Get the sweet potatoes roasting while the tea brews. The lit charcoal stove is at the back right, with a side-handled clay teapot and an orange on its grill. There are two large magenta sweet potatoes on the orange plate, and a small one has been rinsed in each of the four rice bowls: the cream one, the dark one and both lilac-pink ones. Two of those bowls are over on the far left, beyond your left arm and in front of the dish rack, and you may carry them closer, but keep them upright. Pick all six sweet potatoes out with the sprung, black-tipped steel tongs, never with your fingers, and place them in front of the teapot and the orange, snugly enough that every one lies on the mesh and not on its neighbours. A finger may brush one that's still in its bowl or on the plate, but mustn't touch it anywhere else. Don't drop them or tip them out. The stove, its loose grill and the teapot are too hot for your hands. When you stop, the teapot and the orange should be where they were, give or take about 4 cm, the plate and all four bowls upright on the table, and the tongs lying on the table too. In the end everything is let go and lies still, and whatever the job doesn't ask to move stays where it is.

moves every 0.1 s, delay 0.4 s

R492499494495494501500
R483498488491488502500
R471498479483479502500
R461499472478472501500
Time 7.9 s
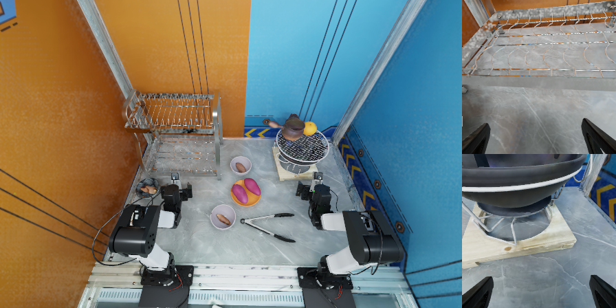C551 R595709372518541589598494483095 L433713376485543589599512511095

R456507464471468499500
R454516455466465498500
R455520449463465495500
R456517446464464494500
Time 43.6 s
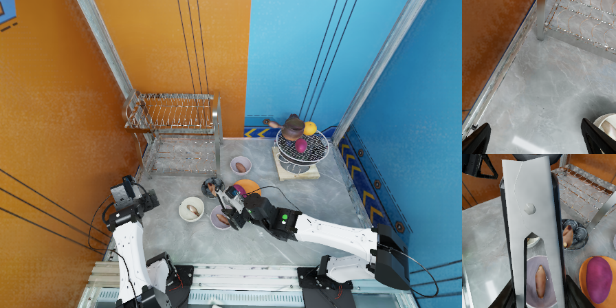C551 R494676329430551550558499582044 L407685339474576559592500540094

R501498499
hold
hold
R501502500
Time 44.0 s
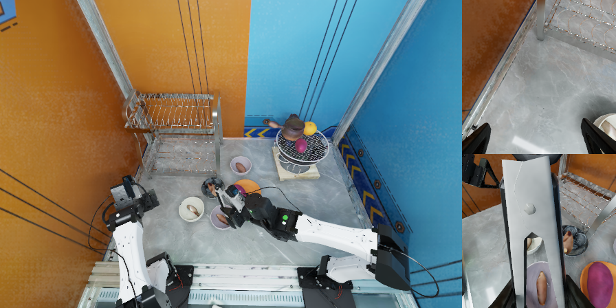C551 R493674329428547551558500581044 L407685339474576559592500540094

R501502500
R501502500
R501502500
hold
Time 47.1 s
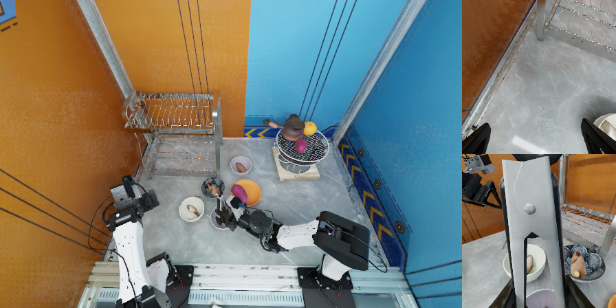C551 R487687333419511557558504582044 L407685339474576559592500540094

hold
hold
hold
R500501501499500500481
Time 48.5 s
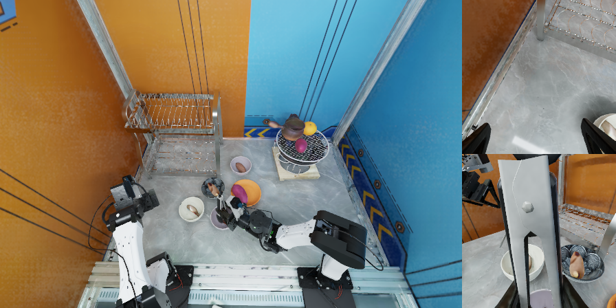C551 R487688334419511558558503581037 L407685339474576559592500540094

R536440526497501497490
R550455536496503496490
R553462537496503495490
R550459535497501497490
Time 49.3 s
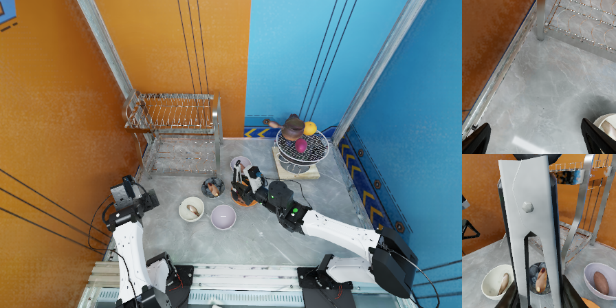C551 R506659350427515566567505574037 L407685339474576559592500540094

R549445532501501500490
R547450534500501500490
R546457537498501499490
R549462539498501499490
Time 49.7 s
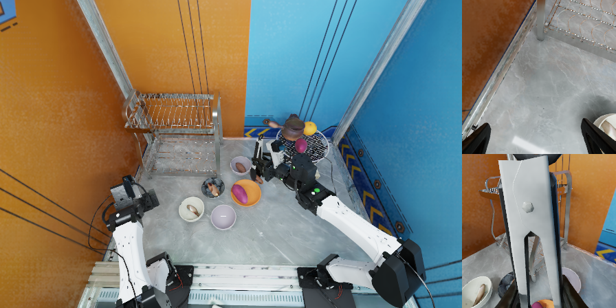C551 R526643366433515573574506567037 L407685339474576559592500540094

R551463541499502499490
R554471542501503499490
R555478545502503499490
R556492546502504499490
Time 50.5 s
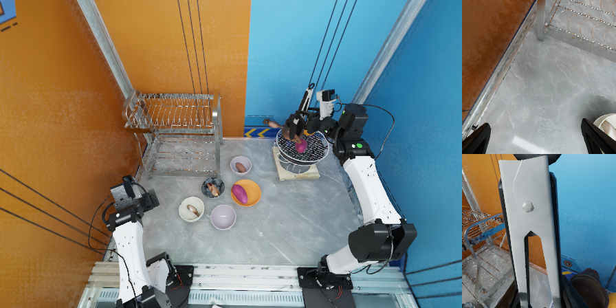C551 R568617398449511585586505551037 L407685339474576559592500540094

R535508530504502499490
R516496515505500498490
R502485504506498498490
R494480497507497498490
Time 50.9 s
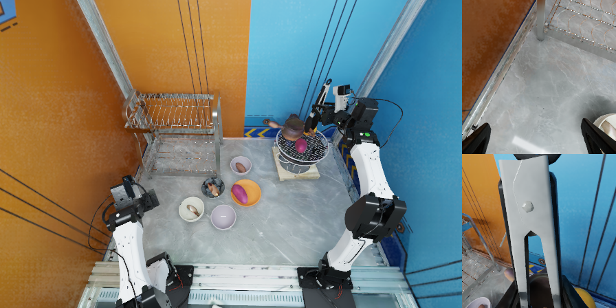C551 R590625415458514590591508541037 L407685339474576559592500540094

R492478496507496498490
R492480496506496498490
R493481496506497498490
R494484497505497498490
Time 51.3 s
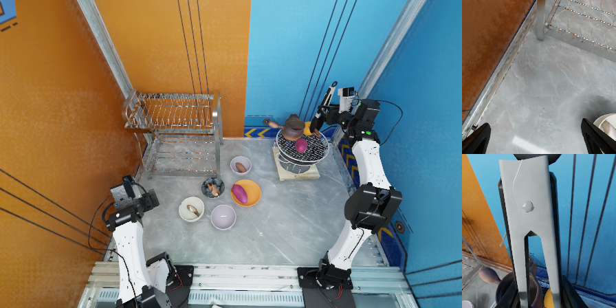C551 R599631421462515591592509537037 L407685339474576559592500540094

R496491498503498499490
R497495498
R499498499
hold
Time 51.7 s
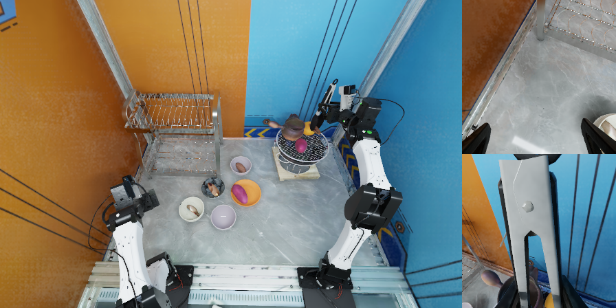C551 R598628421460512591592507539037 L407685339474576559592500540094

hold
R500514499
R500528498
R500541498
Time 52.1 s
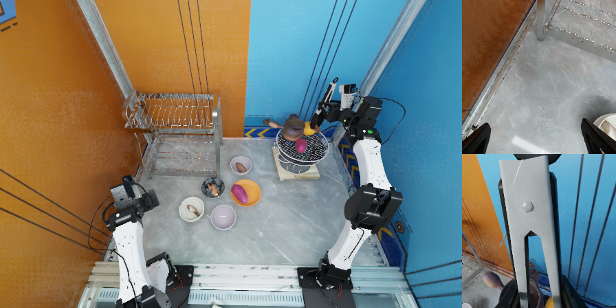C551 R597626421459511590591506541037 L407685339474576559592500540094

R500541497501500499490
R500530497505500499490
R499521495507500498490
R499512495507500498490
R498506494506500499490
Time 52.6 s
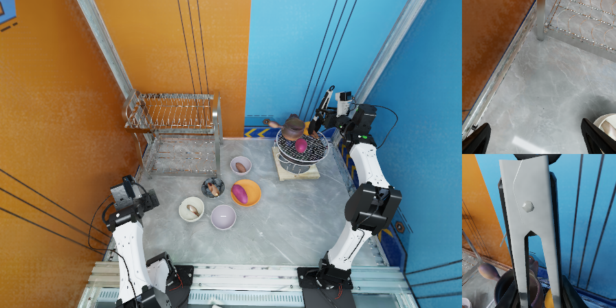C551 R597638421459514590591508541037 L407685339474576559592500540094

R499501494504501499490
R499502495501501500490
R500502496499501500514
R500501496499501500506
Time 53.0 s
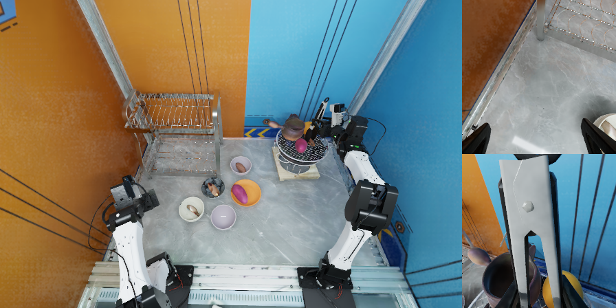C551 R598649421458512590591506541037 L407685339474576559592500540094

R500501496
R500501496499501501494
R500491496
R500480496
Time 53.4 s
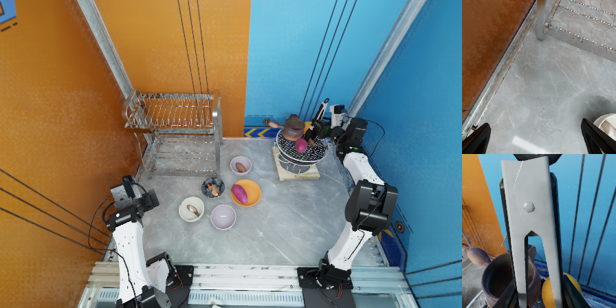C551 R597649421458510590591504541044 L407685339474576559592500540094

R500466497498501501500
R500454498
R488451486494501500500
R475459474489502500500
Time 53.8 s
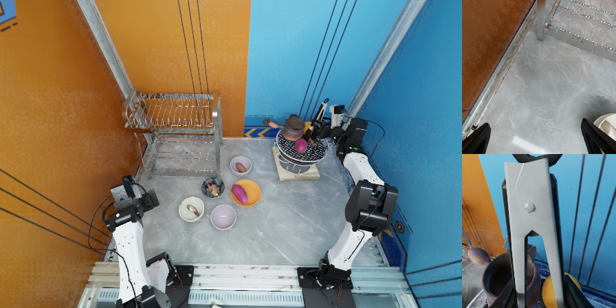C551 R597649420458510590591504541043 L407685339474576559592500540094

R456473459487501499500
R444481451488500498500
R439494450489500497500
R440509453489501496500
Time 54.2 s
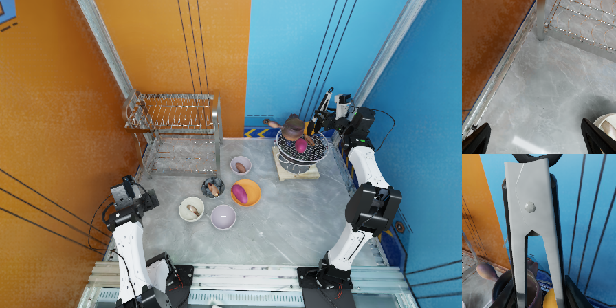C551 R596634419459510591591503541043 L407685339474576559592500540094

R441527462488503496500
R441537468488504496500
R442544474488504496500
R443545477490504497500
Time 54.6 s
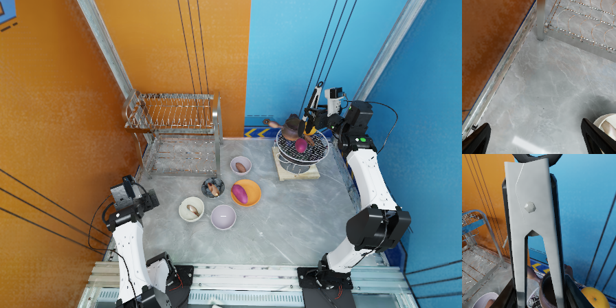C551 R575621403455514588589503545043 L407685339474576559592500540094

R444546479491505497500
R443546481492505498500
R442543482494505499500
R443541483495505499500
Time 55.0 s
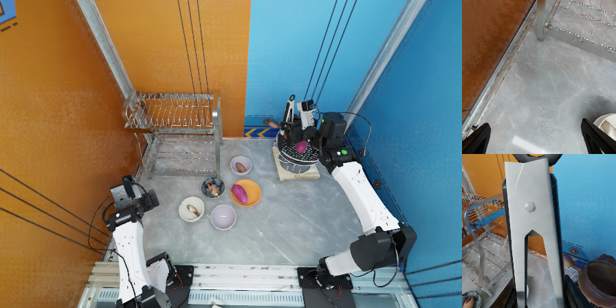C551 R550628390451523584587503550043 L407685339474576559592500540094

R442542484494505499500
R440547486493504499500
R437555487492504497505
R437560486491504496505
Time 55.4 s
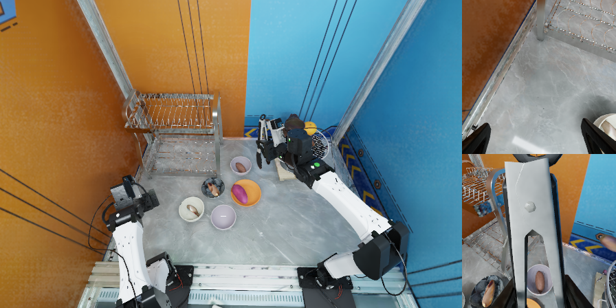C551 R527642380449532580585503553043 L407685339474576559592500540094

R437558485492503496500
R438553484493503497500
R448537488495503498500
R456524492497502500500
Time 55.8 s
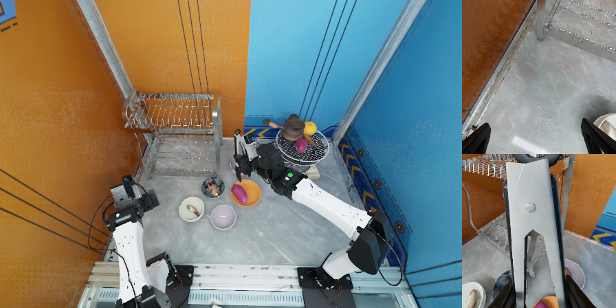C551 R505654372447538576583503556047 L407685339474576559592500540094

R476512500499503501500
R490507505499504501500
R498506508499505501500
R499506508499505500500
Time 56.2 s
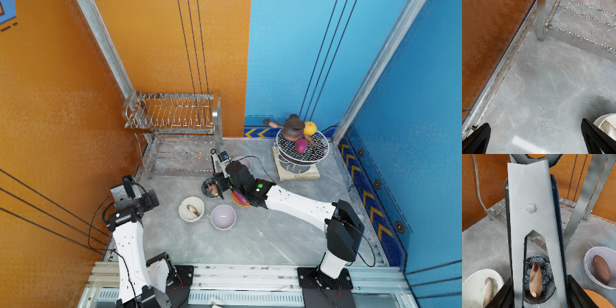C551 R485671363447547570580503559049 L407685339474576559592500540094

R498506507499504500500
R498507507499504500500
R499508506499503499500
R500508504
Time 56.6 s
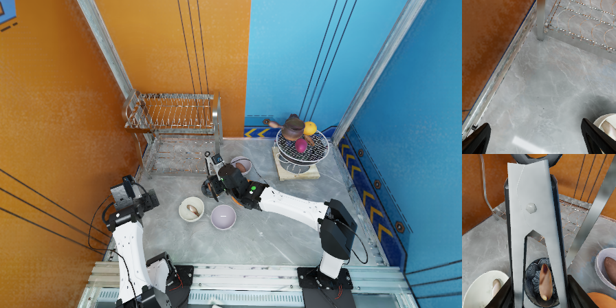C551 R480672362446547570580503560049 L407685339474576559592500540094

R500503502
hold
R500498500
hold
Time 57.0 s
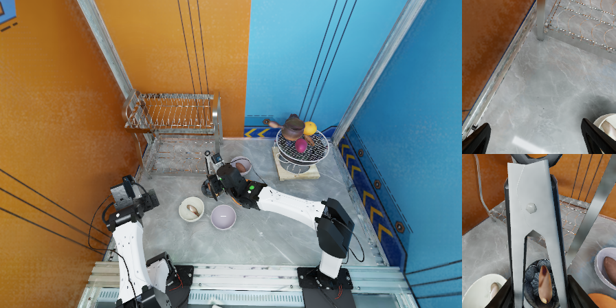C551 R480673364448547571582504557049 L407685339474576559592500540094

hold
hold
hold
R499498502504499503500
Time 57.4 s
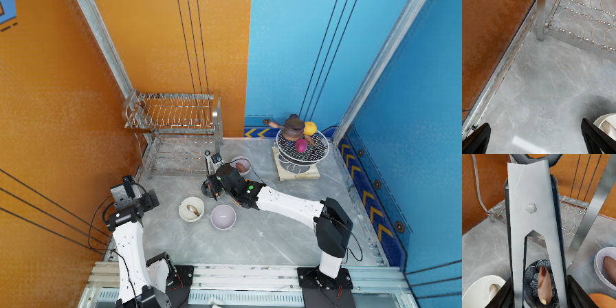C551 R480673364449547572582504557049 L407685339474576559592500540094

R497496505508499506500
R495494508512499508500
R495493509514499509500
R494488511516499510500
R494487512516499510500
R494490513517499510500
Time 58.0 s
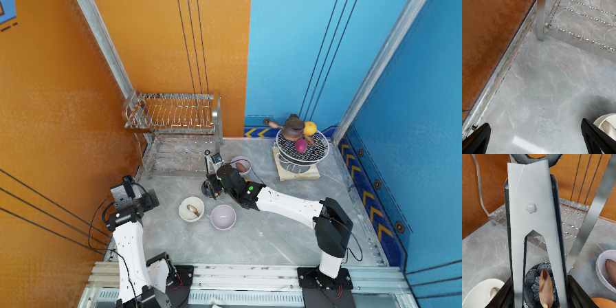C551 R479673365447543573582505557049 L407685339474576559592500540094

R495491514518499510500
R496504512516500510500
R496515509515500510500
R498528505511500507500
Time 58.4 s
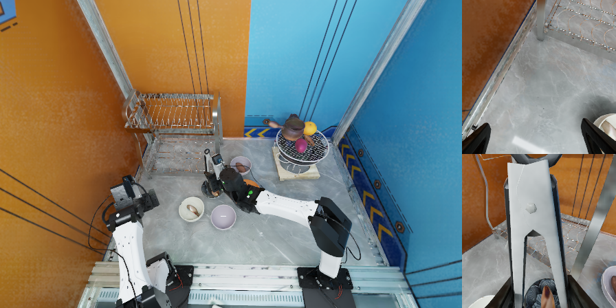C551 R477670367443529577581505558049 L407685339474576559592500540094

R500534503508500505500
R502531501505500502500
R503525500504499501500
R504512500503499501500
